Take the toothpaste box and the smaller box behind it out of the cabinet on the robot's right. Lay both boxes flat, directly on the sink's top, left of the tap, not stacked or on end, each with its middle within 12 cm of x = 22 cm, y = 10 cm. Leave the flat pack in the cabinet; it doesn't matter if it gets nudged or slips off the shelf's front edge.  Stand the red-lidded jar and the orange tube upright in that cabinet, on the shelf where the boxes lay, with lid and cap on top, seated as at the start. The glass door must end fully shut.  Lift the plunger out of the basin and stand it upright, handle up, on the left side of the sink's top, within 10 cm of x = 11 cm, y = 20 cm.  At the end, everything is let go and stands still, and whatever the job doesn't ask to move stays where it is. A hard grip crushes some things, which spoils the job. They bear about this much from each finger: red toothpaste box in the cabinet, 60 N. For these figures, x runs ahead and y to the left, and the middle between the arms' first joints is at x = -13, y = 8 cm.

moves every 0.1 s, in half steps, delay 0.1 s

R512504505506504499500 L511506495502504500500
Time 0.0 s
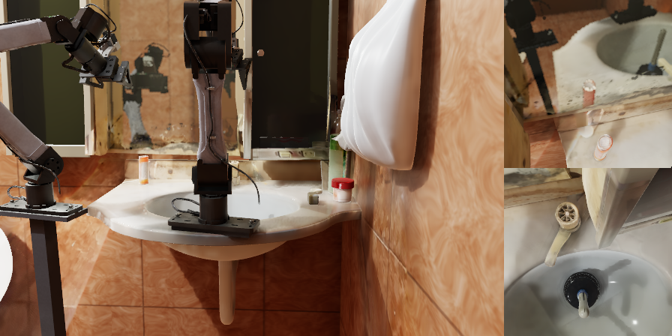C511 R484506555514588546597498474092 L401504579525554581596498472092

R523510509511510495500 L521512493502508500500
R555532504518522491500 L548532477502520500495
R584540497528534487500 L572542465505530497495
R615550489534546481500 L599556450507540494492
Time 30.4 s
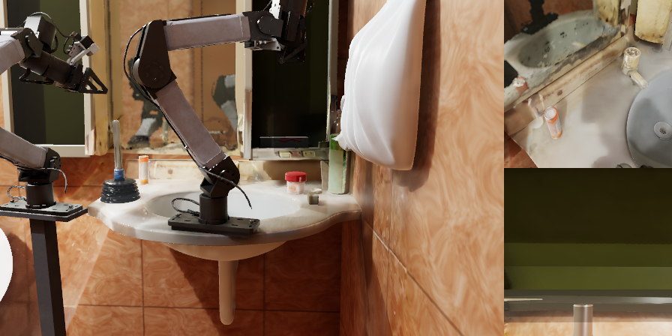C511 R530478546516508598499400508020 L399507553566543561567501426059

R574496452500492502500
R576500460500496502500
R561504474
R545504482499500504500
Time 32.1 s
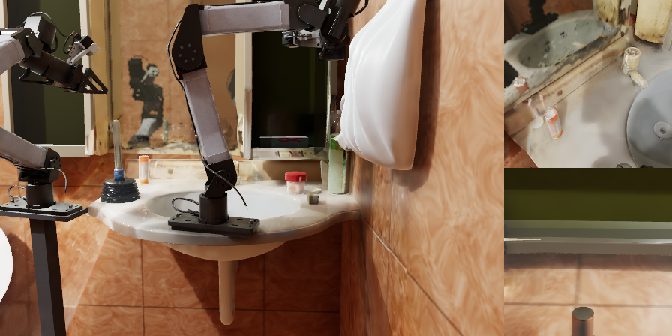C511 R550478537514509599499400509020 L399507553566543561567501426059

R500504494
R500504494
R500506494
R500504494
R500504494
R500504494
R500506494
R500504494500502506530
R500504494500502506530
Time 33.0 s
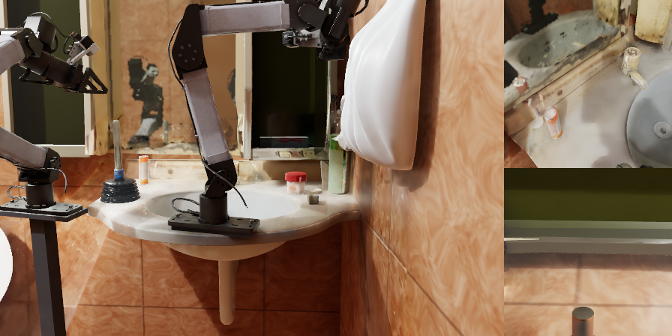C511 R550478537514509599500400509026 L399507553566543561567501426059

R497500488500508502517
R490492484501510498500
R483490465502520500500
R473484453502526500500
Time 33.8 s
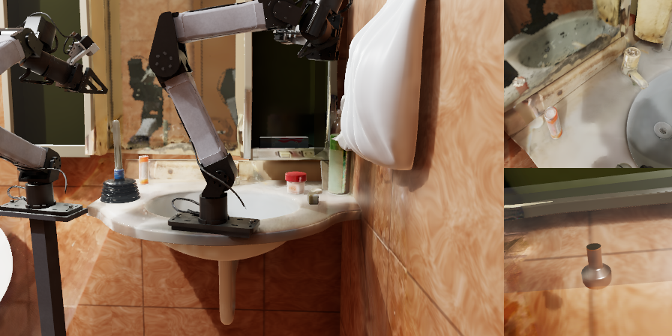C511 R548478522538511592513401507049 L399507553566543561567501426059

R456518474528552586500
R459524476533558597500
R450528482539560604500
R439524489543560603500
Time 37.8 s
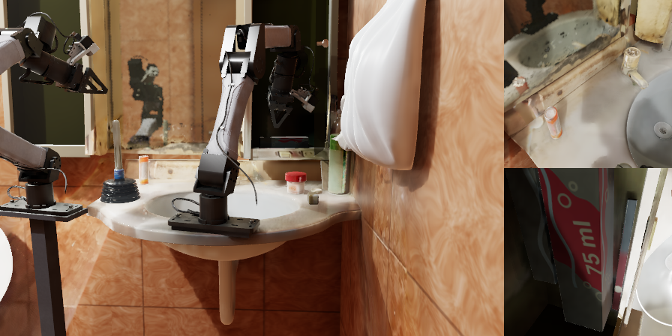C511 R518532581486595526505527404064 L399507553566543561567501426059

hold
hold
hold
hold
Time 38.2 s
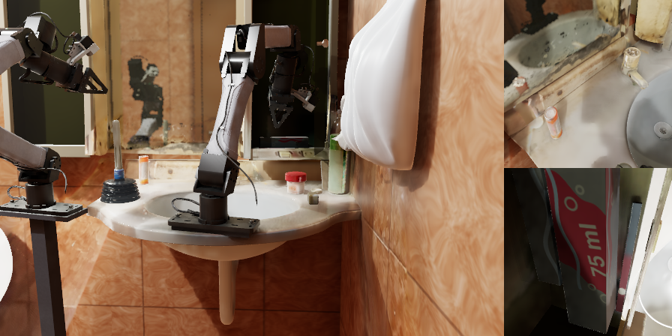C511 R519532582487595527505528404064 L399507553566543561567501426059

hold
R490504501498498500500
R483508504496496501500
R473516507496492501500
R470522510494492500500
R477534508494494500500
R483542506494496501500
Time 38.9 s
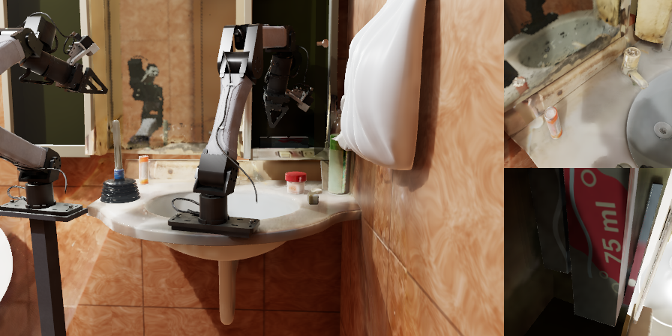C511 R514532584486595526510528405064 L399507553566543561567501426059

R495550503
R501550506
R501548506
R501546504
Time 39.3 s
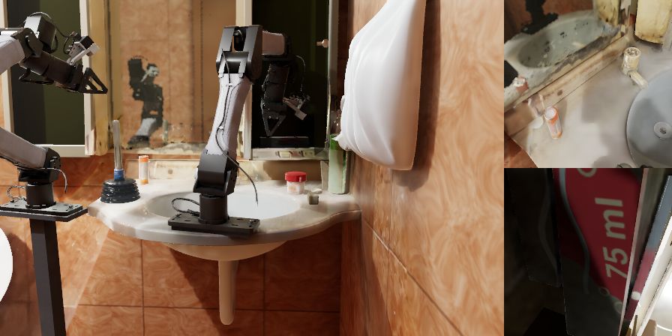C511 R513539585485596524511526404064 L399507553566543561567501426059

R500536502
R500524500
R500514500500502500500
R500510498
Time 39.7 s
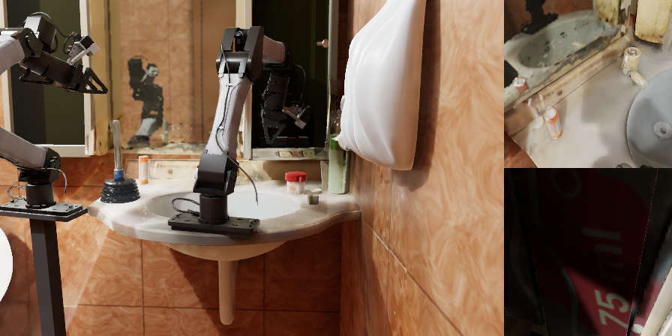C511 R513545585484596523511525404064 L399507553566543561567501426059

R497506495
R496508493
R496508491
R496506491
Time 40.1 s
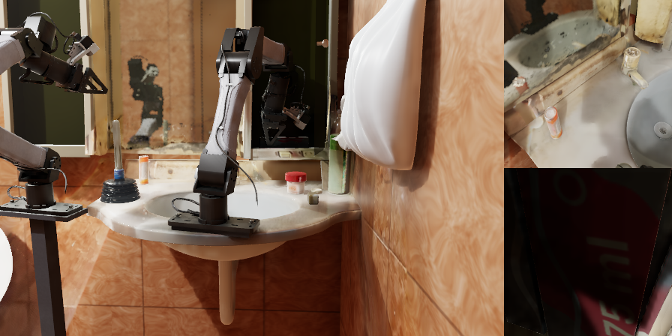C511 R513546586485596524511526404064 L399507553566543561567501426059

R498504492
R498504490
R498500492
R499498494
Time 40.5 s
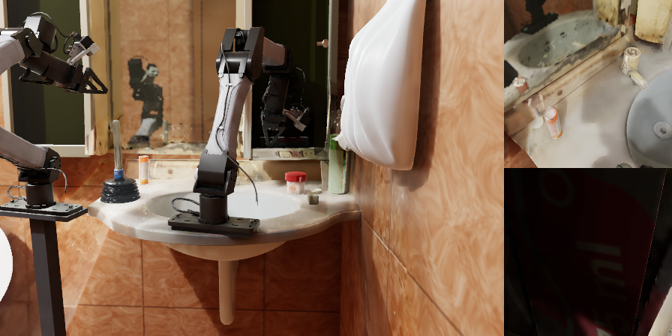C511 R513547585484596523510524404064 L399507553566543561567501426059

R499494496
R500494498
R500492498
R500492500
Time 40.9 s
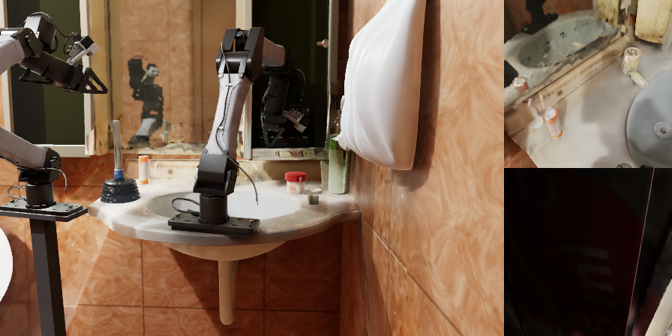C511 R513548585484596522510524403064 L399507553566543561567501426059

R500492500
R500492498
R500492500
R500494500
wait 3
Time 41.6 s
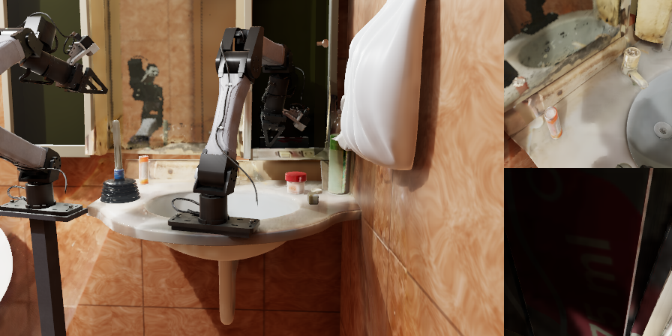C511 R513547585484596523510525404064 L399507553566543561567501426059

R500500500500500500492
R500500500500500500492
R500500500500500500485
R500500500500500500485
R500500500500500500485
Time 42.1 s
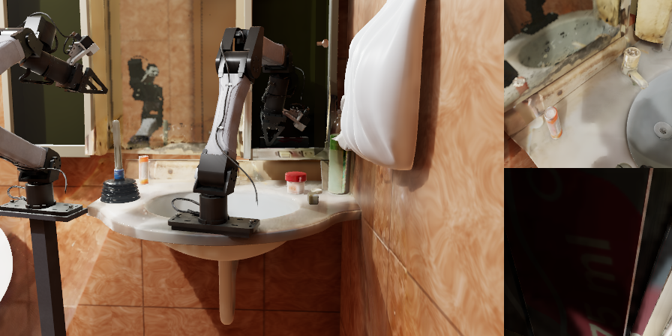C511 R513547585484596523510525404045 L399507553566543561567501426059

R500500500500500500485
R500500500500500500485
R500500500500500500485
R500500500500500500485
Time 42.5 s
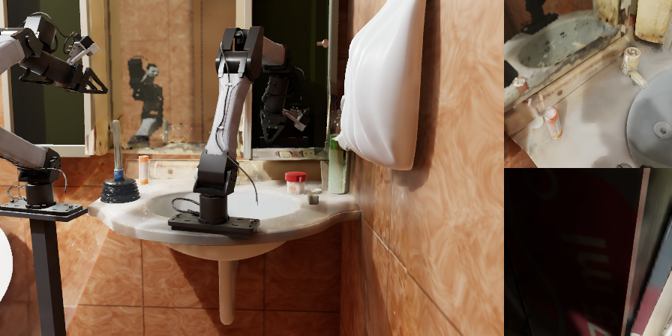C511 R513547585485596523510525404035 L399507553566543561567501426059

R500500500500500500492
R500500500500500500492
R500500500500500500492
hold
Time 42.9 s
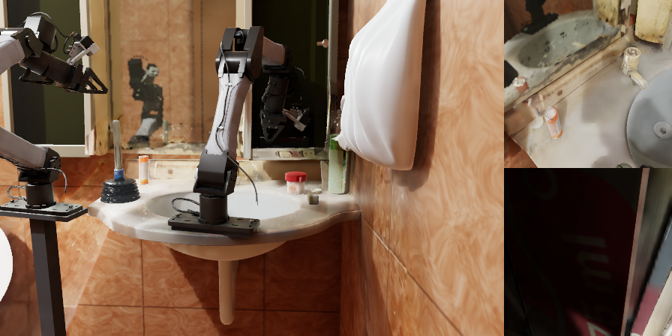C511 R513547585485596523510525404035 L399507553566543561567501426059

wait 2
R499488494498498500490
R498476490
R498456486500496500490
R499438480504494501490
R504436450513490501490
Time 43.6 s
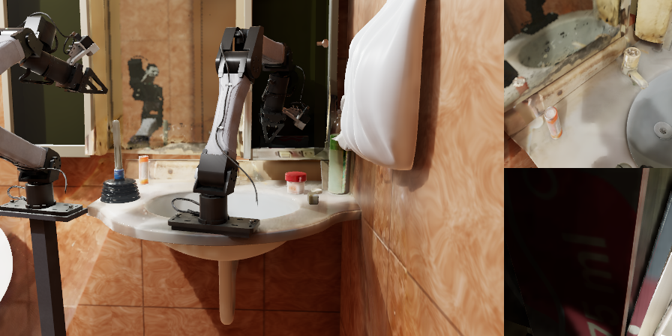C511 R512545585484596523510524404035 L399507553566543561567501426059

R504438418519484503490
R487454375509484504490
R467468358503486503490
R428490366493486504490
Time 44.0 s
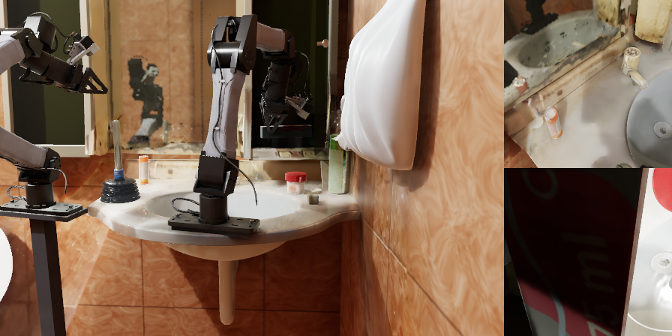C511 R513536570486595527513529405035 L399507553566543561567501426059

R404504374487488505490
R380514405484490502490
R364520430484494500490
R353522459487500497490
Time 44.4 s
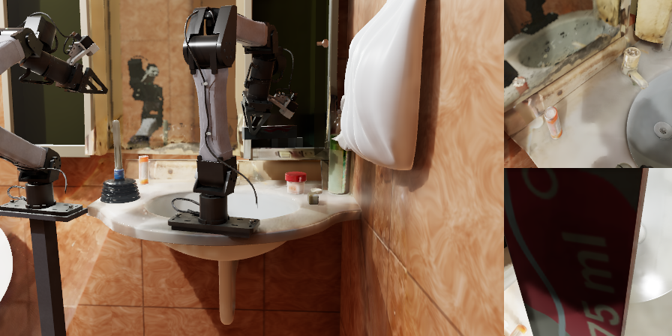C511 R497535552485596523521526406035 L399507553566543561567501426059

R354522478491508496490
R355520500497510497490
R357516520502512500490
R358512541506508500490
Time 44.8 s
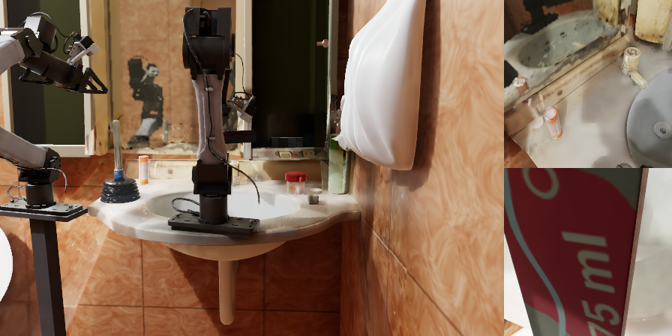C511 R469538546484597517530521407035 L399507553566543561567501426059

R357512553507504504490
R369522583503498503490
R378522612505492503490
R407528646507490502490
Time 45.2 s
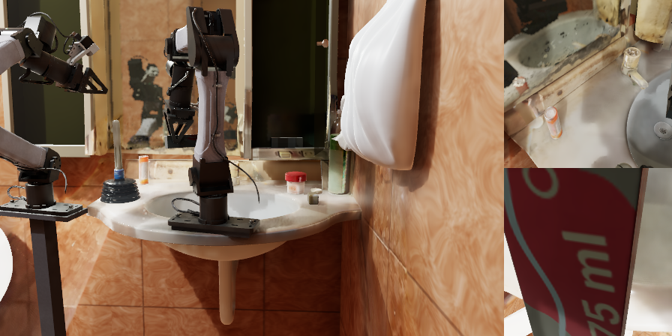C511 R443541552482597514536520409035 L399507553566543561567501426059

R430538661506488500490
R450548658508490500490
R460554649510492499490
R478562613510494499490
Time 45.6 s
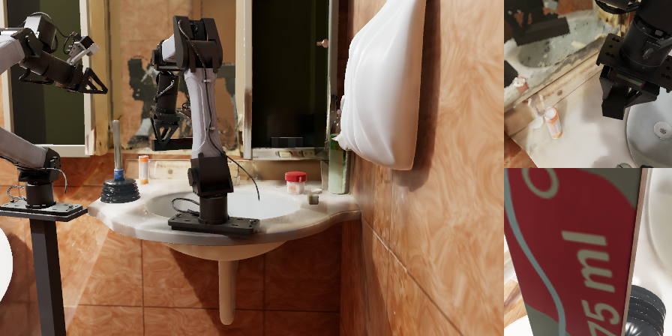C511 R432548574481597515540522411035 L399507553566543561567501426059

R488566588510496499490
R494578557508498500490
R499590544506498500490
R503608528
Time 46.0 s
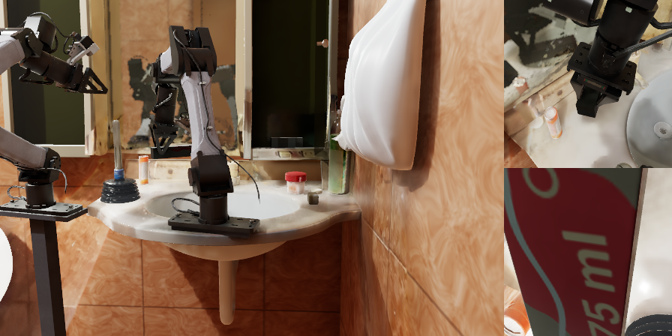C511 R430556582480596519540526412035 L399507553566543561567501426059

R506618523
R505604521499498496490
R505586521
R507564521
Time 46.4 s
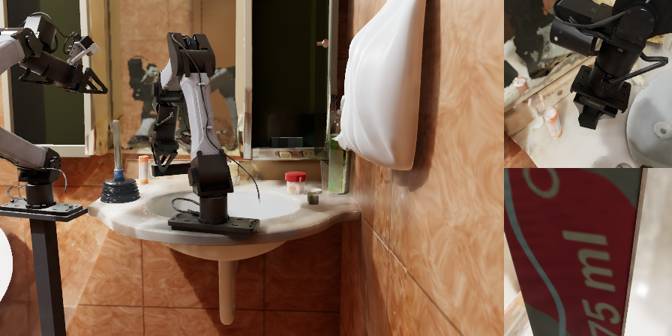C511 R430568582481597517540524412035 L399507553566543561567501426059

R508554516500498498490
R510548514
R511546512
R512544507495498497490
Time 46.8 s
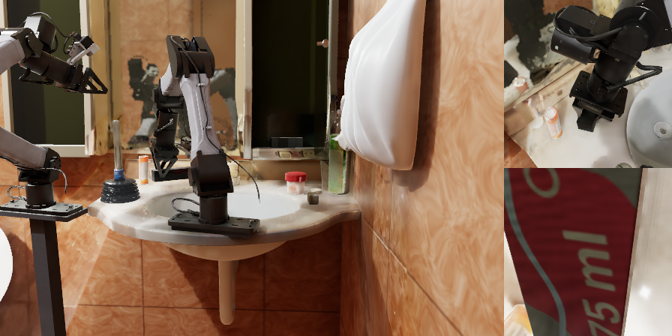C511 R430572583480596518540525412034 L399507553566543561567501426059

R512544505495498495490
R510542506495498495490
R510540506495498495490
R510538506
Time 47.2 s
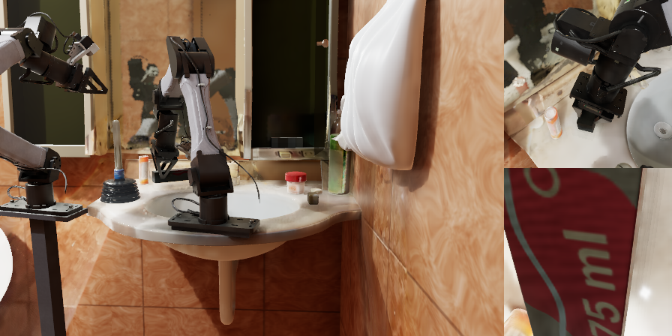C511 R430573583480596518540525412034 L399507553566543561567501426059

R510536506
R510536506
R510530506
R508516506
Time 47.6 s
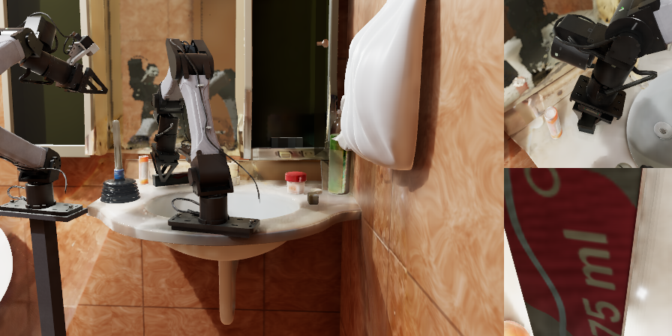C511 R430576583481597516541523412034 L399507553566543561567501426059

R505508505
R505508505
R505508505
R505508505
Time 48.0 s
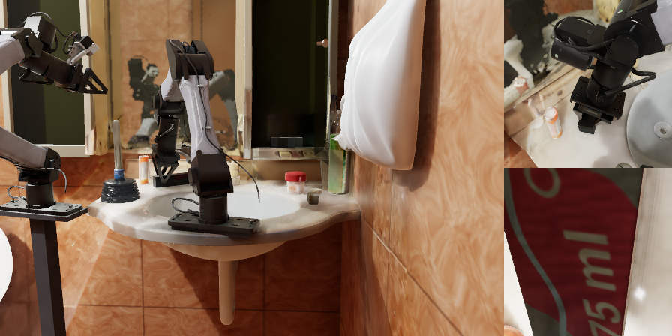C511 R431576583481597516542523412034 L399507553566543561567501426059

R505508505
R505508505
R505508505
R505508503
R505506503
R504506501
R504506501
R504508501
R504506501
R504506501
R504506501
R504506499
R502506500
R504506499
R503506497500502498517
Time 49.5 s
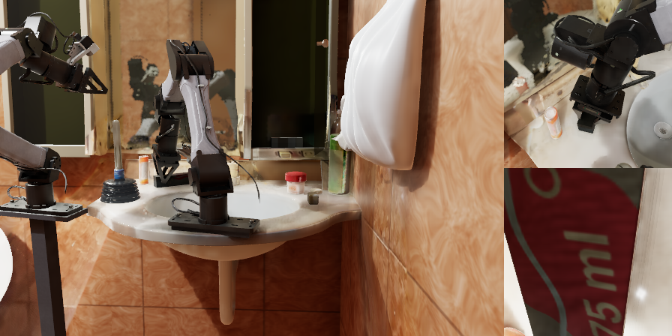C511 R431576584481597517542523412034 L399507553566543561567501426059

R505508497498502499517
R506494490495500497512
R499468480
R494424475494498501500
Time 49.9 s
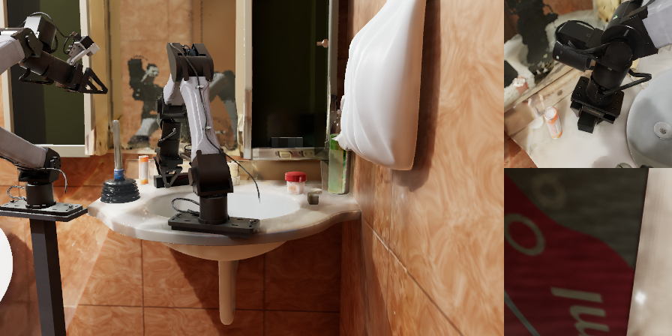C511 R433580585483597516541522411050 L399507553566543561567501426059

R495390472494498501500
R495356474496496501500
R496338470
R517334444502492501500
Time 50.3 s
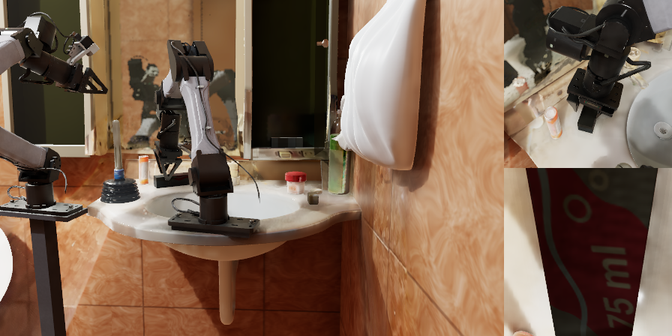C511 R433570586484598515541520411050 L399507553566543561567501426059

R533340421504490499500
R564354387505486497500
R585372365504484493500
R599392347504482491500
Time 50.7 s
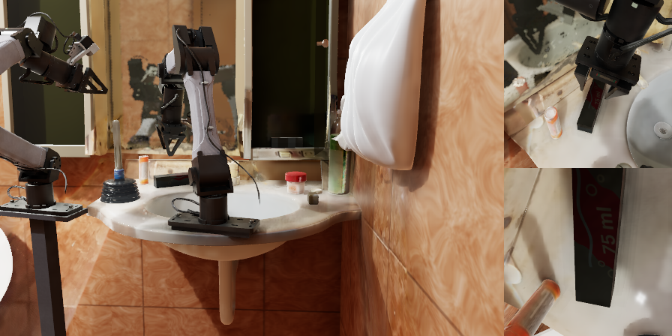C511 R438553581484597520543525413050 L399507553566543561567501426059

R599398348508482490500
R606410357510490491500
R612420366511498495500
R624436389505520505496
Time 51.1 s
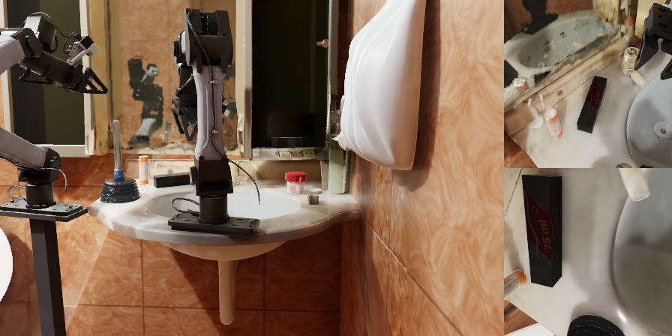C511 R456539564489596527546529416050 L399507553566543561567501426059

R630450411499538513500
R630464442494554526500
R616474462493560539500
R605472491500554548500
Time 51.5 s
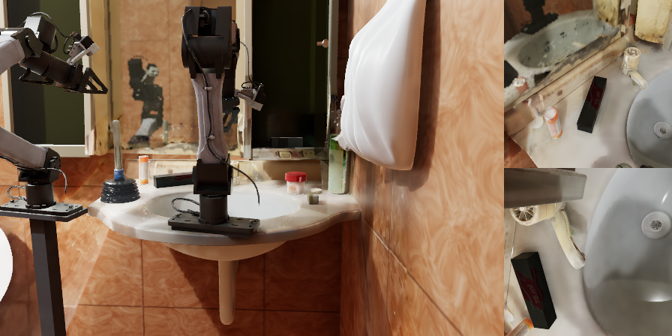C511 R488533556497595531512532406046 L399507553566543561567501426059

R597466523507548552500
R577470565516522547495
R556474591523500542495
R527482619524476523500
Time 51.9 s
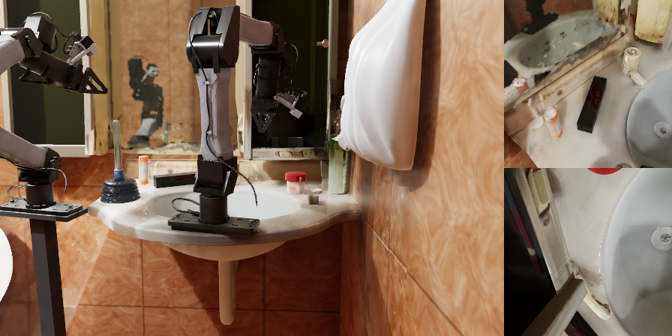C511 R512535564489594533481531407042 L399507553566543561567501426059

R512484635527462508500
R504480627522464490500
R503472615519470479500
R488464584517478479500
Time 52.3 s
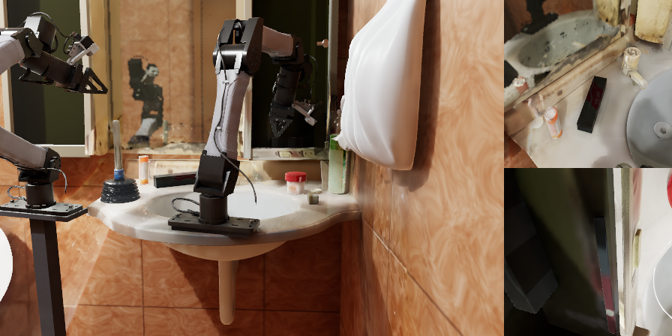C511 R520539581485592535491534407042 L399507553566543561567501426059

R488462559514486482500
R486464533512490489500
R484464525510492491500
R478464518509492496500
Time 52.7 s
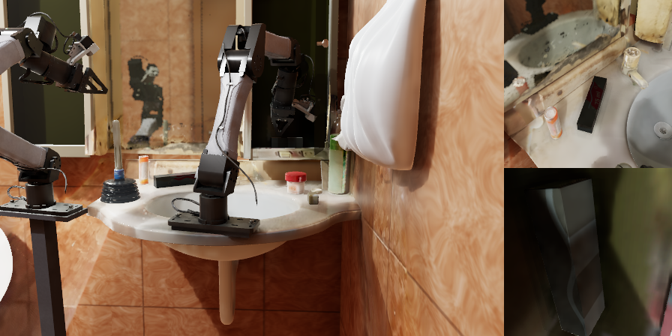C511 R522540590492592537498537407042 L399507553566543561567501426059

R475464517510490498500
R473462515510490499500
R472464511510492499500
R472464511510492499500
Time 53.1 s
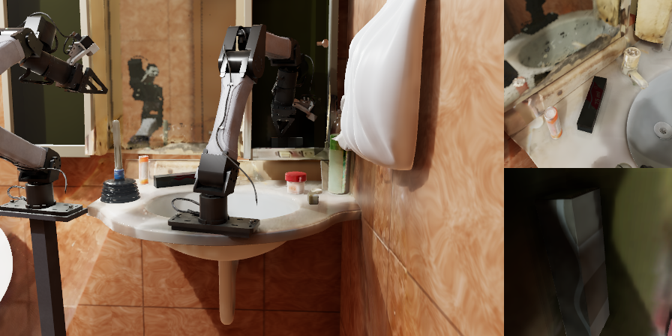C511 R523540590493593537499537407042 L399507553566543561567501426059

R470464510508492500500
R473464509508492500500
R481468505508494500500
R487476497505498503500
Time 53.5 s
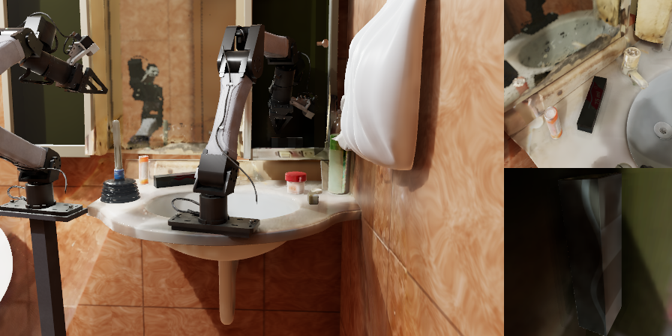C511 R520538593493592539503539408042 L399507553566543561567501426059

R490482492
R492482492
R492484492
R492488494
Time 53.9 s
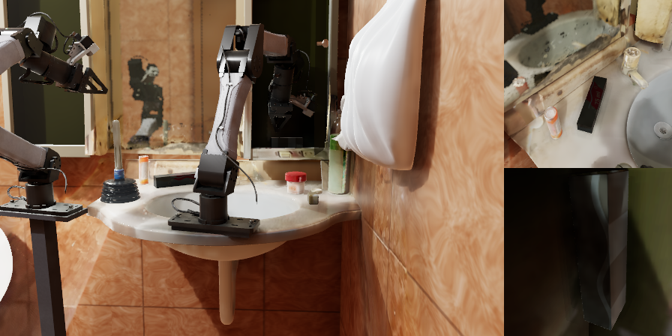C511 R520536593493591540503540409042 L399507553566543561567501426059

R495496495
R497504497
R499506496
R500506498
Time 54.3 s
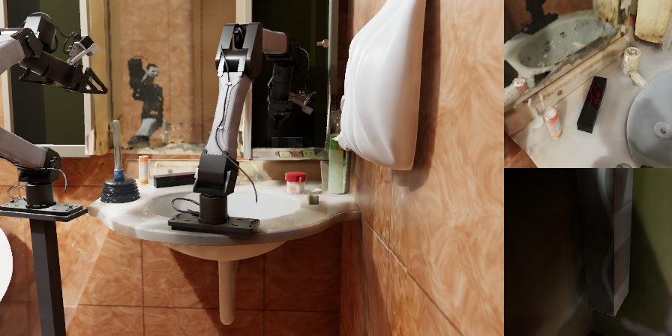C511 R519535592492591541503542409042 L399507553566543561567501426059

R501506498
R502506500
R502504500
R502504500
R502506500
R500504500
R500504500
R501512504500500500500
R504518507501500498500
R502528508
R502534510
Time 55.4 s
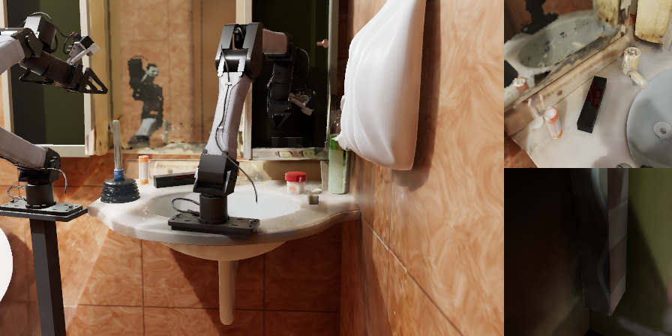C511 R519536592491591540503540409042 L399507553566543561567501426059

R506530515505500497500
R507526519507500496500
R507526521509500494500
R507524521509500494500
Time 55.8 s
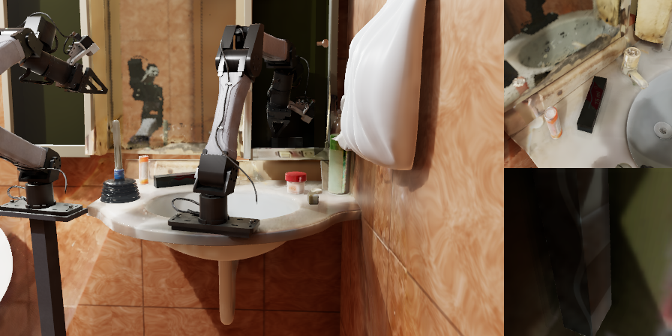C511 R518542591490592538502538408042 L399507553566543561567501426059

R505526521509500494500
R505522521509498494500
R505520519507498494500
R503516518507498494500
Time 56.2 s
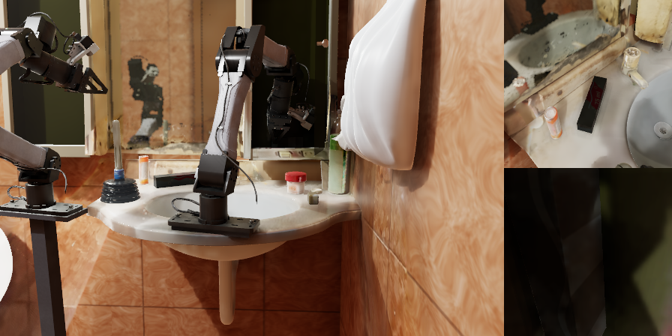C511 R519546591490592538502538408042 L399507553566543561567501426059

R502514516507500496500
R502516514505500497500
R501512512505498497500
R499510513
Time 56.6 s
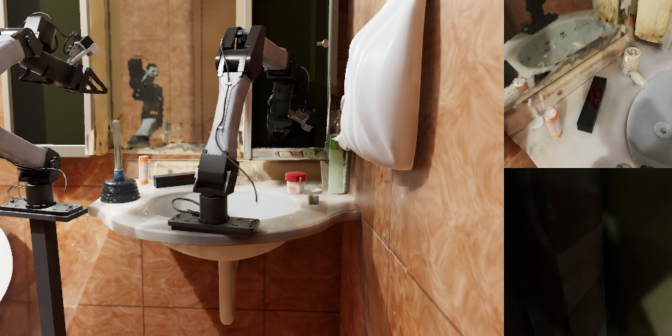C511 R519548592491592539502539408042 L399507553566543561567501426059

R499508511
R501508510
R501506510
R499506511
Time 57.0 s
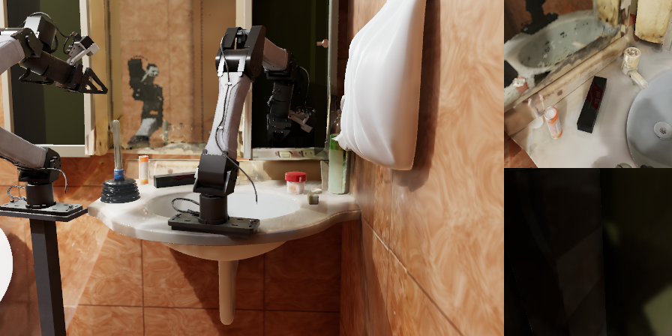C511 R519548592491592539502539408042 L399507553566543561567501426059

R499506511
R498504509
R500502506
R501500506
